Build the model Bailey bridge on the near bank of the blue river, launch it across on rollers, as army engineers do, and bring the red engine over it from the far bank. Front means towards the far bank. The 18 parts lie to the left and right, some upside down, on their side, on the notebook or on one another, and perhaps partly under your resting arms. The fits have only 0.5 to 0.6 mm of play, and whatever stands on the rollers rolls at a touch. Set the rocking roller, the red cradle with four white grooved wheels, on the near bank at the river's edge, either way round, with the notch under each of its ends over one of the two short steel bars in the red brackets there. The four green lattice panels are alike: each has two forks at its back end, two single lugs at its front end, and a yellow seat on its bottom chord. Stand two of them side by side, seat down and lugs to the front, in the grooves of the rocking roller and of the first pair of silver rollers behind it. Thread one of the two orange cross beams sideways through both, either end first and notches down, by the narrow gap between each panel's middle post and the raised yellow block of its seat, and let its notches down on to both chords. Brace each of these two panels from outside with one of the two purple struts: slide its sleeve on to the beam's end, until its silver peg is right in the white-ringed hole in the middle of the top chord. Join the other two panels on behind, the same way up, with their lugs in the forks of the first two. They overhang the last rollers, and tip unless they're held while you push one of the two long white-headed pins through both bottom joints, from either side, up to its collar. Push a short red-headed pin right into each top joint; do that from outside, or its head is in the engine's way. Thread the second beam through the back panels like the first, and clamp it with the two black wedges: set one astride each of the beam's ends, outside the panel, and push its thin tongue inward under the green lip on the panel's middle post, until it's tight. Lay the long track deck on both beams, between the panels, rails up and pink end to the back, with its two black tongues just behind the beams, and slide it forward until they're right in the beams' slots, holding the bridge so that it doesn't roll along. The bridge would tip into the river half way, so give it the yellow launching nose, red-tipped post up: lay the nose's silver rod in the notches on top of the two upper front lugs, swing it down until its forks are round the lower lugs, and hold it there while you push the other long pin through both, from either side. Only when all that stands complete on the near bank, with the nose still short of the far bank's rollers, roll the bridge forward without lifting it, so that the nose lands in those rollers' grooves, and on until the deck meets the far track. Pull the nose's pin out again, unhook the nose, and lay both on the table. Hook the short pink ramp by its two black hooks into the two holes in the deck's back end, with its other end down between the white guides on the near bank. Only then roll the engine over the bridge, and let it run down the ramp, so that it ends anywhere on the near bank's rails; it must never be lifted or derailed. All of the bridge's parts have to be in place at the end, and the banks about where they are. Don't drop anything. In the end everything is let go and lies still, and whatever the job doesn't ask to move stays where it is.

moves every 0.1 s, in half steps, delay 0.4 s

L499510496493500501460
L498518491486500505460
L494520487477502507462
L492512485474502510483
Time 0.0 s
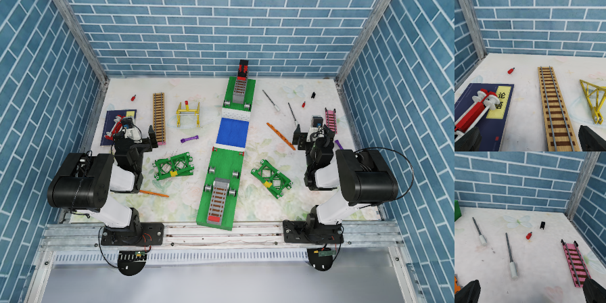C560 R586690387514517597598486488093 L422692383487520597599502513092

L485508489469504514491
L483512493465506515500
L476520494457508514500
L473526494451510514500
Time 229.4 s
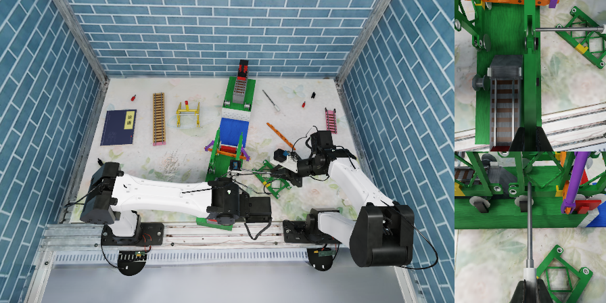C560 R544694338424564513518501598011 L509682312508586550598501482011

hold
L503498503
L504498505
L502498506
L504498507
L504498510
L504498510
L505498512500500497490
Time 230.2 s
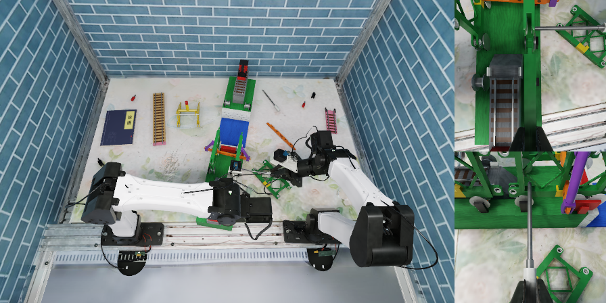C560 R544694338424564513518501598011 L509682312508586550598501482011

L503498513
L503498513
L503498513
L504498510
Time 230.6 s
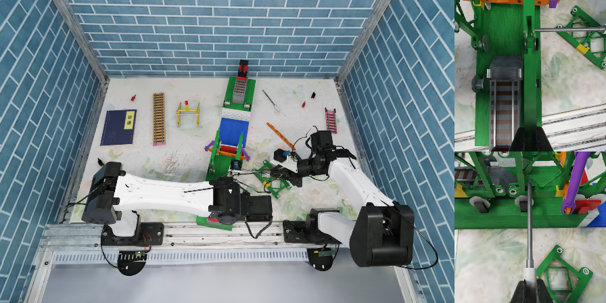C560 R543694338424564513518501598011 L509682313508586550598502482011

L504498510
L502500511
L503500513
L505500514
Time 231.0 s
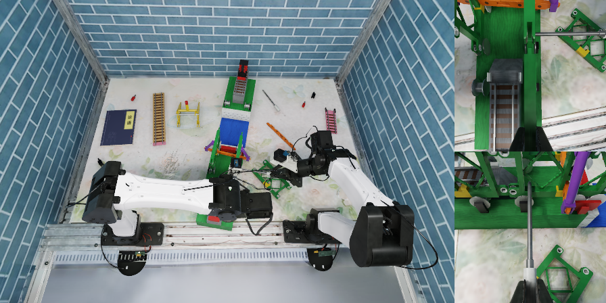C560 R543694338424564513518501598011 L509682315508586550598501482011

L503500513
L502500511
L501500510
L501502507
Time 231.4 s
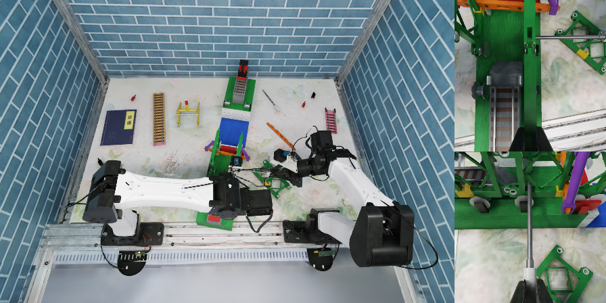C560 R543694338424564513518501598011 L509682316508586550598501482011

L500500506
L501500504
L501500504
L501500504
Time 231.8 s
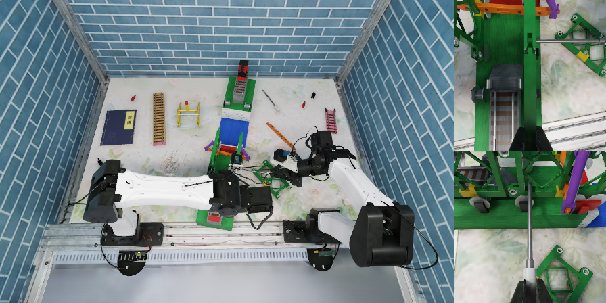C560 R543694338424564513518501598011 L510682317508586550598501482011

hold
hold
hold
hold
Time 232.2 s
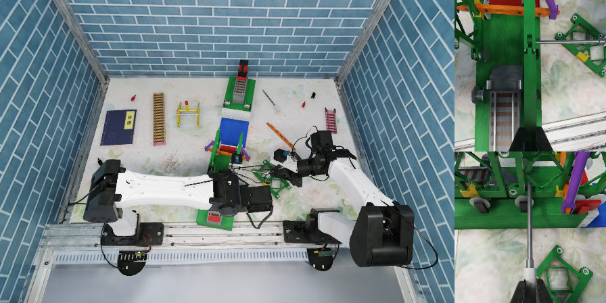C560 R543694338424564513518501598011 L510682318508586550598501482011

hold
hold
hold
hold
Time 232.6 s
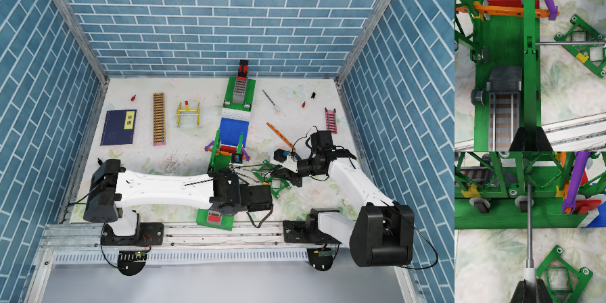C560 R543694338424564513518501598011 L510682318509586550598501482011

R503502497
R508502493
R513502494
R519502494
R518502490
R515502487
R506504479
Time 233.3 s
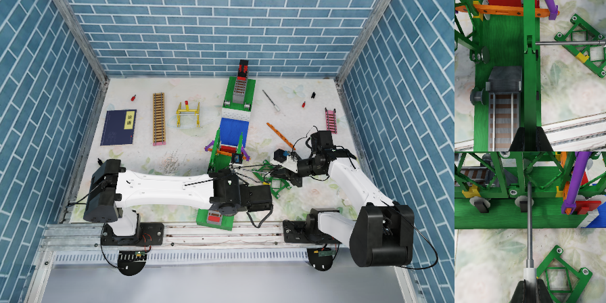C560 R544694338424564513517501598011 L510682318509586550598501482011

R502506475
R499506477
R498508473
R496514469
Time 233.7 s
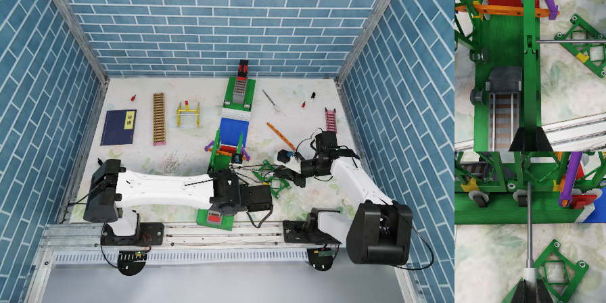C560 R546694338424564514518500598011 L510682318509586550598501482011

R495516467493500501490
R495516470494500500490
R495516473
R493514474493500501490
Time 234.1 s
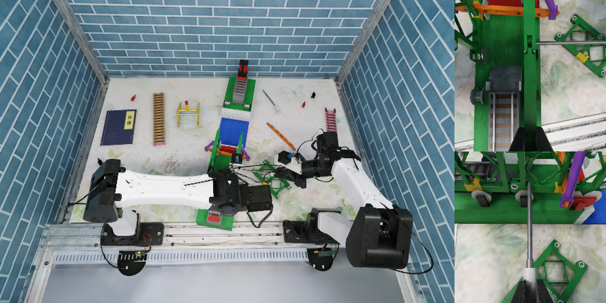C560 R547694337424563515517498598011 L510682318509586550598501482011

R495514476492500499490
R497514481492500499490
R498514483492500499490
R498514483492502499490
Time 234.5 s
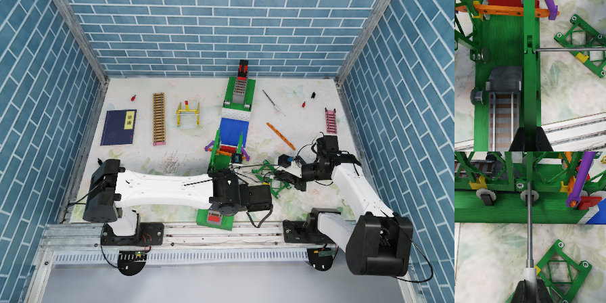C560 R546694335424563515517496598011 L510682318509586550598501482011

R498514483492502499490
R498514483492502499490
R499512487493500501490
R499508493
